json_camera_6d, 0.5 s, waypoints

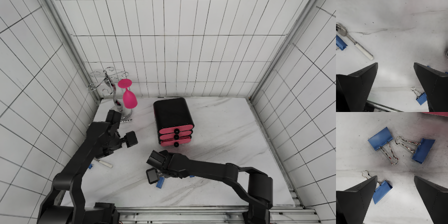R -19 295 740, -20 40 90, 92 -24 31, 68. L -234 179 717, -4 48 88, 92 -33 22, 67. Camera 802, 0 -64 -77
{"right": {"position": [-0.019, 0.295, 0.740], "rotation": [-0.334, -0.888, 0.317, 0.921, -0.236, 0.310], "gripper": 0.068}, "left": {"position": [-0.234, 0.179, 0.717], "rotation": [-0.397, -0.813, 0.425, 0.917, -0.331, 0.224], "gripper": 0.067}}

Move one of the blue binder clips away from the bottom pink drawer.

{"right": {"position": [0.004, 0.264, 0.763], "rotation": [0.070, -0.958, 0.277, 0.997, 0.061, -0.041], "gripper": 0.068}, "left": {"position": [-0.234, 0.179, 0.717], "rotation": [-0.397, -0.813, 0.425, 0.917, -0.331, 0.224], "gripper": 0.068}}
